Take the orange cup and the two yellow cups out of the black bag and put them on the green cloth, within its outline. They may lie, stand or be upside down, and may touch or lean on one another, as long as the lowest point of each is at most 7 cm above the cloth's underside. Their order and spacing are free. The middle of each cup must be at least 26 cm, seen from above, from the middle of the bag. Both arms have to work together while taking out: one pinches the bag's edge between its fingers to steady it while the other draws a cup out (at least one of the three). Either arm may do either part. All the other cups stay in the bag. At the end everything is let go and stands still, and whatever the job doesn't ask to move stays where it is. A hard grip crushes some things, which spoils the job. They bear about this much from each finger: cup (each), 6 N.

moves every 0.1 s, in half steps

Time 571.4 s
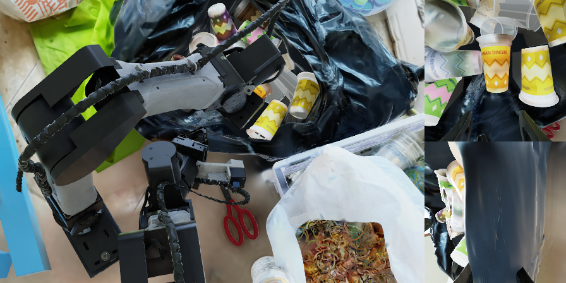C577 R502739307531557576486582444034 L516726320515598516577499436054

R500504496498500499495
R499504497498500499508
R499504497
R502504496 L505516503
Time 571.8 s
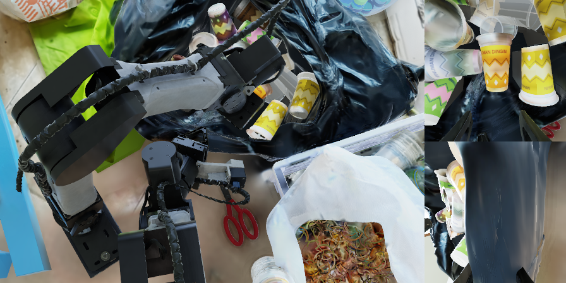C577 R502739307531557576486582444034 L516727320515598516577499436054

R502504496 L509534504501502498500
R502504496 L512552508
R502502496 L515558510
R502504496 L520550514504504495500
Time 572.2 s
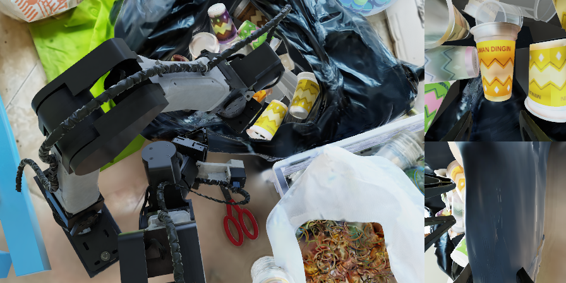C577 R502739307531557576486582444034 L516735320512598514577499436054

R502504496 L523542518505502494500
R501502498 L523532518506502492500
R501502498 L519528516505502494500
R502504496 L515522514505502494500
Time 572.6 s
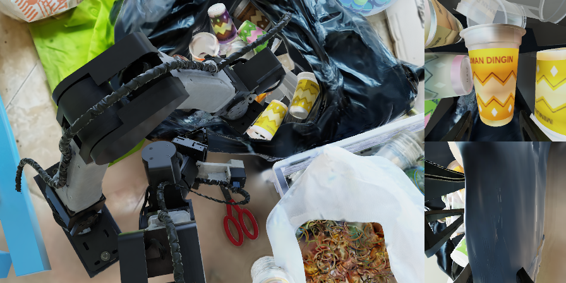C577 R502739307531557576486582444034 L518741321513598515577499436054

R502502496 L514520513504502495500
L512512512504502495495
L508506511503502495495
L508500511503502495495
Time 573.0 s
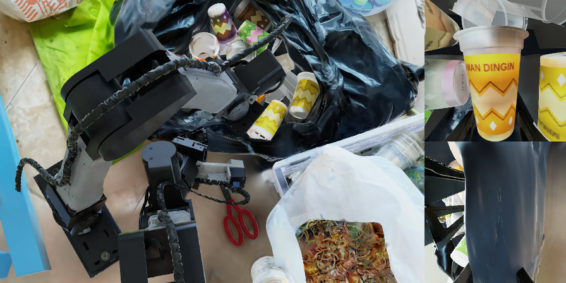C577 R502739307531557576486582444034 L518743322514598515577499436049

L507500508502502496495
R501502498 L506500505502504496495
R501504498 L506500505502504496495
L505500504502502496495
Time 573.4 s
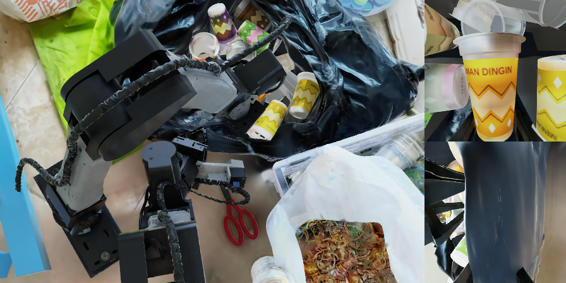C577 R502739307531557576486582444034 L519743322515598516576499435042

L504502502501502498495
L501502498500502500495
L499502497500500500495
hold
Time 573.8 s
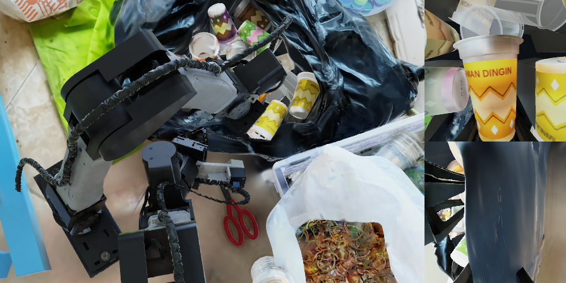C577 R502739307531557576486582444034 L520743322516597517576499435036

hold
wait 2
L498482499
L498464499
L496440500
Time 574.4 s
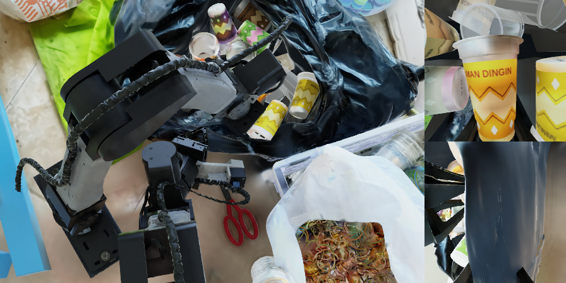C577 R502739307531557576486582444034 L519742322515598516576499435035

L496416503
L489398508
L483392512
L468404511
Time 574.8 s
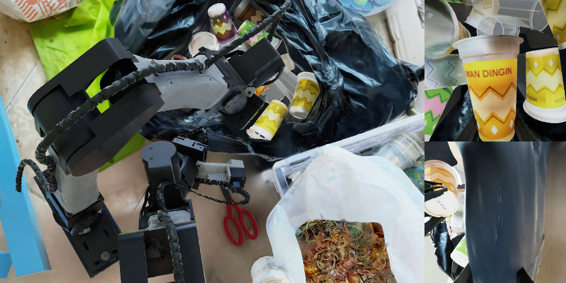C577 R502739307531557576486582444034 L517730322516597516576499435035

L459418511
L472444506
L485464504
L495476502
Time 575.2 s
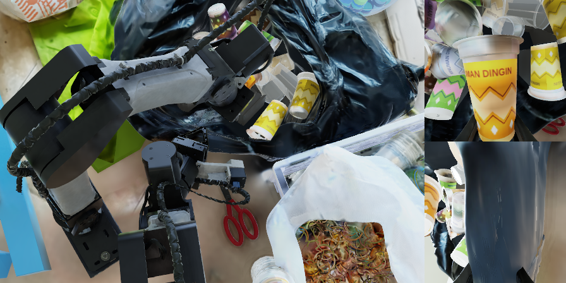C577 R502739307531557576486582444034 L512724322515598516576499436035

L500478504
L503478508
L505478509
L508480511
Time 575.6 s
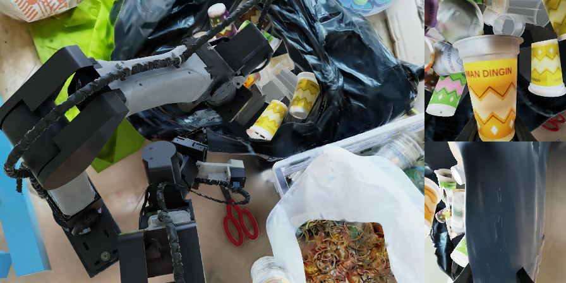C577 R502739307531557576486582444034 L512723322514598516576499435035

L507486508
L505494504
hold
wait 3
L479494501501502498500
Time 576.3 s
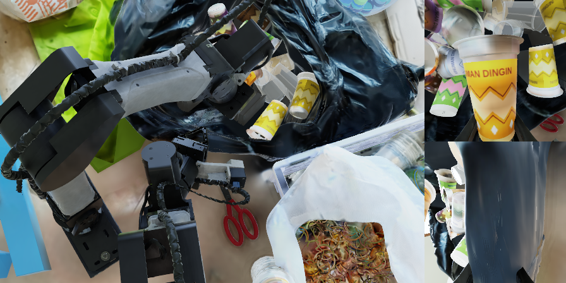C577 R502739307531557576486582444034 L512722323516597517576499435035

L459486502502506496500
L432484502505508494500
L415492496505512494500
L420500494504514495500
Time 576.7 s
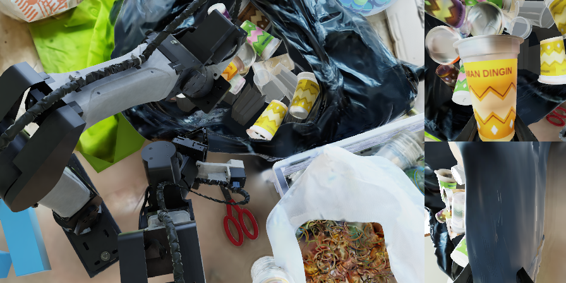C577 R502739307532557576486582444034 L501717325519596519576498435035

L424506496505516494500
L428510498506518492500
L421514497506518492500
L423512498509520491500
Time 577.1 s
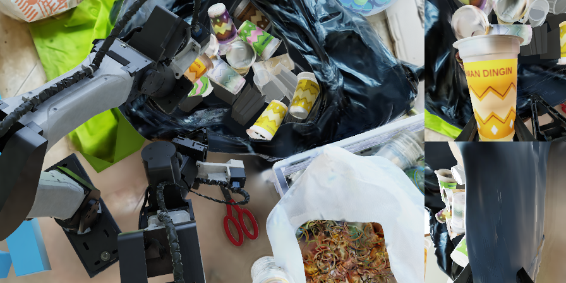C577 R502739307532557576486582444034 L487717326523595521574497433035

L425512499509522491500
L428512498509524491500
L428514496509526491500
L429514494508526488500
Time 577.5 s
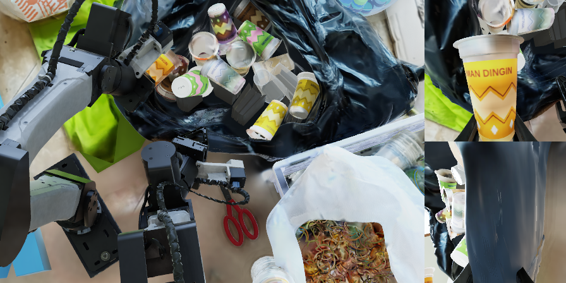C577 R502739307532557576486582444034 L472717327528593525571497430035

L432514493508528488500
L434514490508528488500
L435514486506530487500
L438518481504530487500
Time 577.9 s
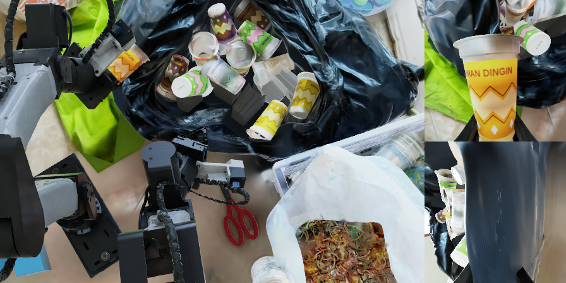C577 R502739307532557576486582444034 L456717329532590529568499427035

L441524480503530486500
L444522488505530485500
L444516497510530485500
L450530502509528487500
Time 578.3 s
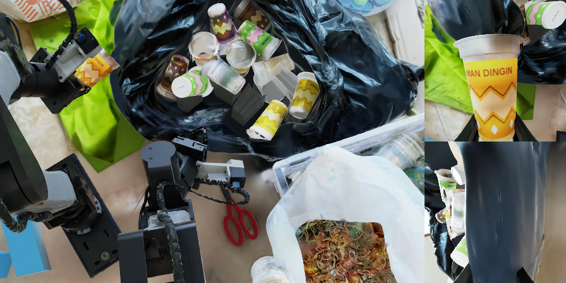C577 R502739307532557576486582444034 L442721329538588528563498423035

L458544499508524488500
L465556498506520487500
L470566503507516490500
L471572510508512493500
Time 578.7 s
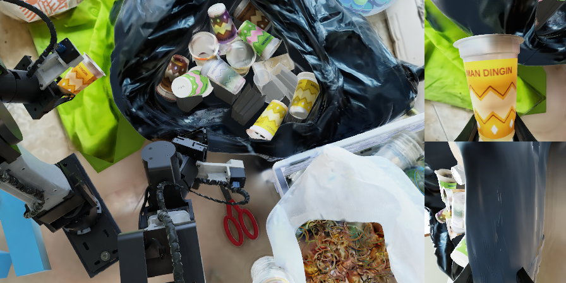C577 R502739307532557576486582444034 L434730328543587525558495419035

L474576512509510495500
L487578514509508495500
L499572515509506495500
L508564515509504495500
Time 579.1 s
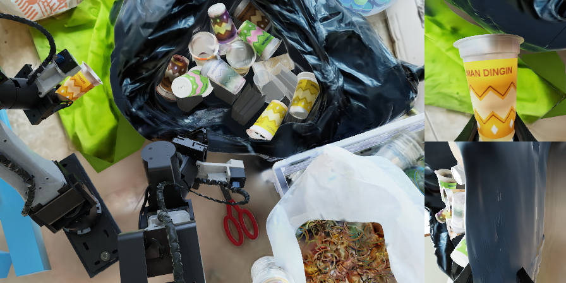C577 R502739307532557576486582444034 L430742329544586525556496417035

L512542512507504495500
L518536509505502494500
L522532504504502493500
L525536499502502492500
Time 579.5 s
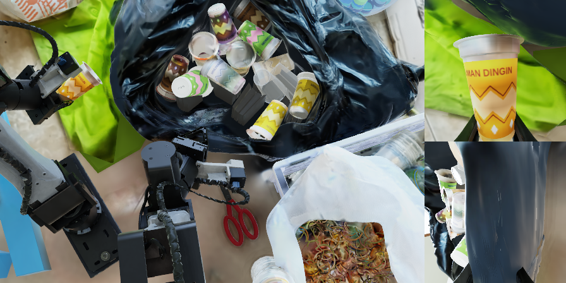C577 R502739307532557576486582444034 L429747331542586528556500417035

L529530496500502491500
L530528493498502490500
L529526490496500489500
L531528486495500488500
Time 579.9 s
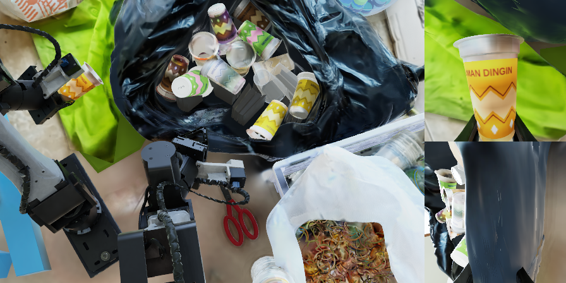C577 R502739307532557576486582444034 L429750332541587529556501417035

L530530484495500488500
L529528485495500488500
L529522485495500488500
L529516485496500489500
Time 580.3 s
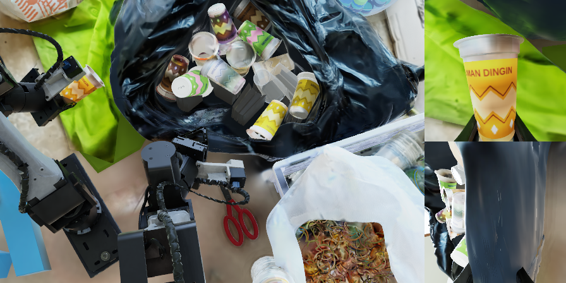C577 R502739307532557576486582444034 L429753332541587529556501417035

L529512487496500489500
L529512485495500488500
L531512482495500488500
L532512480494500486500
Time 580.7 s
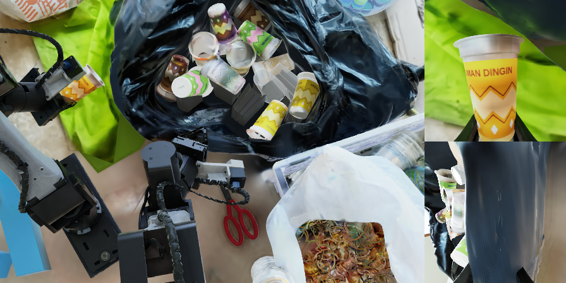C577 R502739307532557576486582444034 L429753332542586529556501417035

L528510483495500488500
L521504488495500491500
L512500493
L506500496
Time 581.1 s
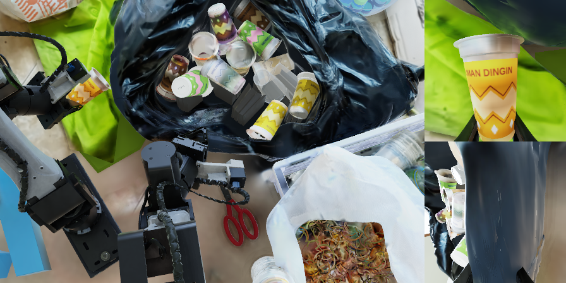C577 R502739307532557576486582444034 L432754331545585527555497417035

L502500496
hold
hold
hold
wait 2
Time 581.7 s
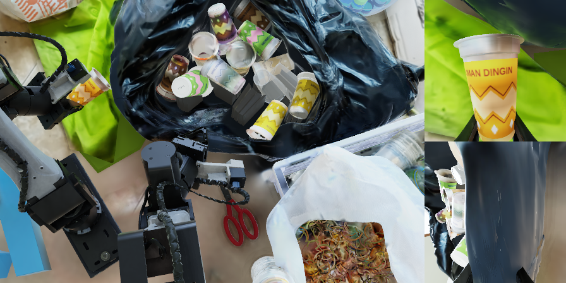C577 R502739307532557576486582444034 L433754330546585527556497417035

hold
hold
hold
hold
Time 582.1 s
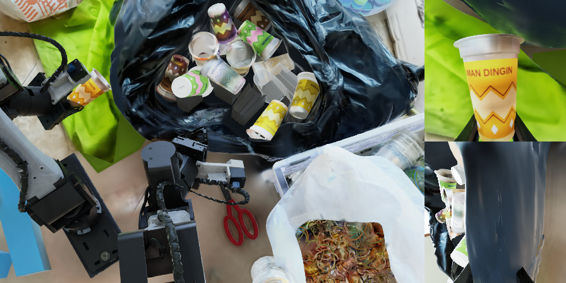C577 R502739307532557576486582444034 L433754330546585527555496417035

L499500502502500501512
L499500502502500501512
L499500502502500501507
hold
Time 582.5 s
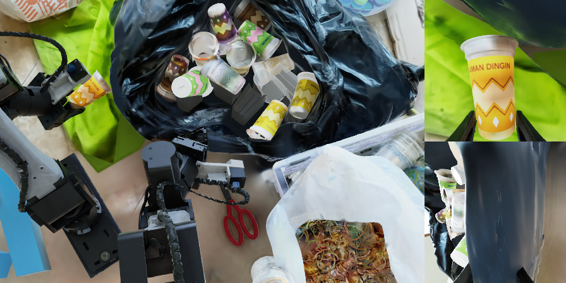C577 R502739307532557576486582444034 L433754330546585527555496417046

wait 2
L496478498
L491456496
L490422493500500500507
L488398492502500501507
L506380487495496497500
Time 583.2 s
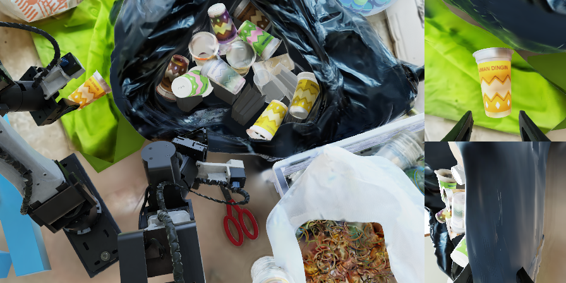C577 R502739307532557576486582444034 L431743330545585529556499417052

L526374484488492492500
L552372481482488487500
L568372480478484485500
L582400478477484484500
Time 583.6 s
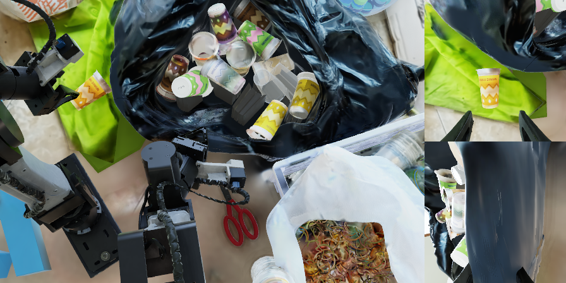C577 R502739307532557576486582444034 L438724329545585527558495419052

L587426478477482484500
L587446478478480485500
L588466479479480488500
L589478477483480489500
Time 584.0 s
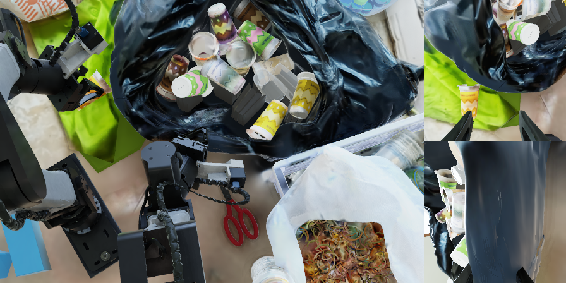C577 R502739307532557576486582444034 L452716327549584522561485422052

L588488483485478490500
L555492493490480493500
L551490505494480495500
L556490509495480497500
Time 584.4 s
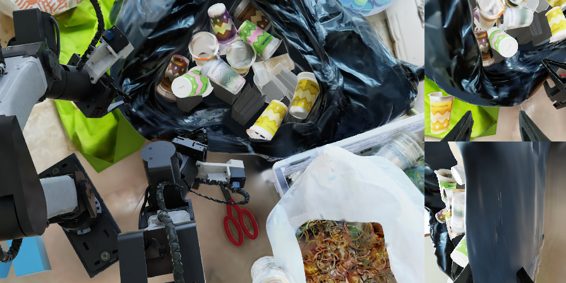C577 R502739307532557576486582444034 L464716323552584517564474427052

L578490505496482498500
L551490509500482500500
L547490514500478500500
L551490518500476500500
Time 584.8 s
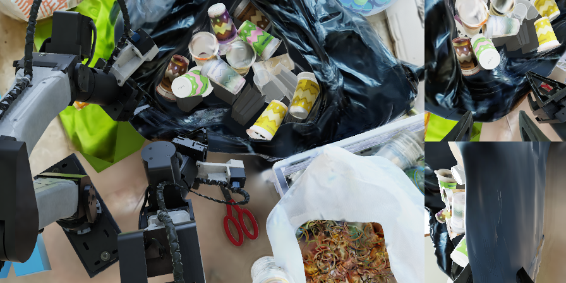C577 R502739307532557576486582444034 L476716320553583514566469431052

L573490514501480498500
L552488517504482500500
L549488522505478498500
L557486524505476498500
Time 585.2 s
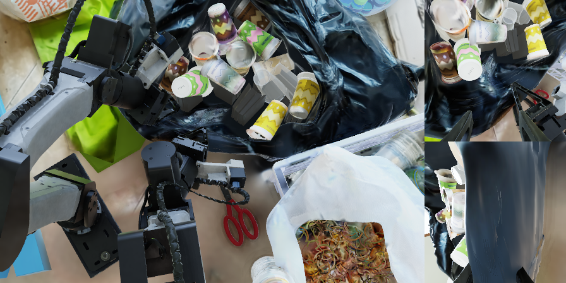C577 R502739307532557576486582444034 L486716318553584512568466435052

L577486520504478497500
L556486523505480498500
L557486530504478495500
L566478533507476495500
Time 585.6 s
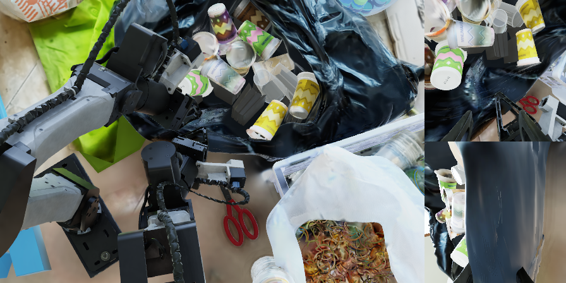C577 R502739307532557576486582444034 L496718315553585510571463440052

L588476530506478492500
L571470537511482492500
L573468542512478490500
L581470540510478489500
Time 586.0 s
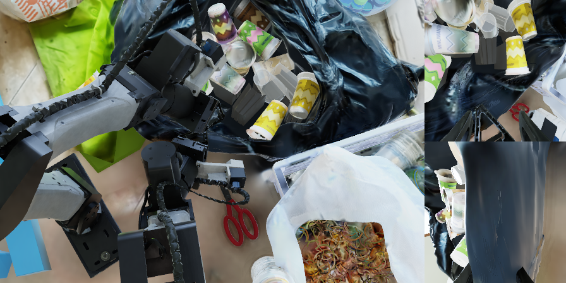C577 R502739307532557576486582444034 L506718314553585509573460444052

L598472532508480488500
L576470535510482489500
L570484539512480488500
L566496539512482488500
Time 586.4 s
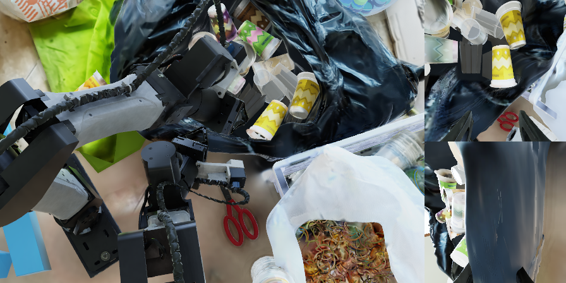C577 R502739307532557576486582444034 L516720313553584508575458449052

L566506537512484490500
L567498535512486488500
L556482541516486486500
L546482543516488486500
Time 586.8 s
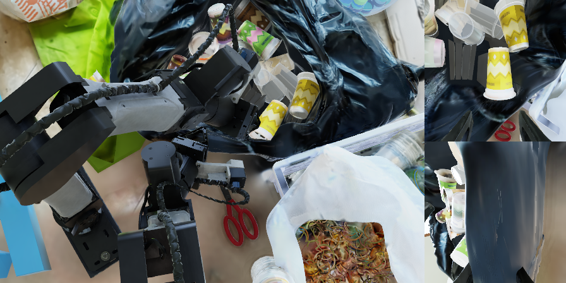C577 R502739307532557576486582444034 L522725313553585508576457452052

L538486541517490488500
L533492538516492490500
L532492536516494490500
L530490535516494490500
